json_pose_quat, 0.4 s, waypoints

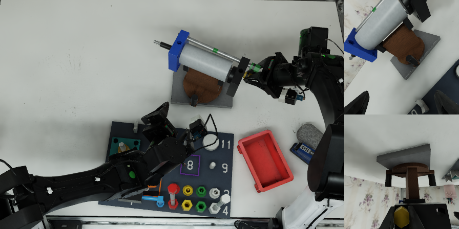R 404 -235 123, 28 65 -71, -91 41 1, 17. L 276 -38 133, 84 -33 -44, -54 -60 -59, 88. Camera -23 -23 990, 34 0 -94, 1 -100 1
{"right": {"position": [0.404, -0.235, 0.123], "rotation": [0.319, -0.499, 0.777, 0.213], "gripper": 0.017}, "left": {"position": [0.276, -0.038, 0.133], "rotation": [0.088, -0.724, 0.440, -0.524], "gripper": 0.088}}

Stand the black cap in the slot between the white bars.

{"right": {"gripper": 0.000}, "left": {"position": [0.289, -0.082, 0.150], "rotation": [0.114, -0.572, 0.535, -0.611], "gripper": 0.090}}
